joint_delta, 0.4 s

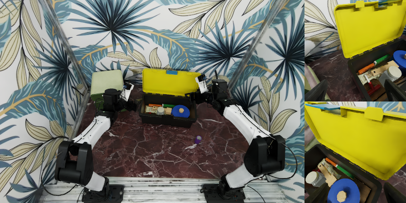R joints 8 92 75 -15 -21 -5, 470 -183 247, 73 45 -52, 46 -88 -12, 88. L joints -9 88 60 6 24 9, 450 160 236, 75 -55 -37, -59 -81 2, 88. Camera -102 68 904, 61 -2 -79, -1 -100 1

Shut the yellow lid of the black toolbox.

R413499443686365436501 L508637676493607528501
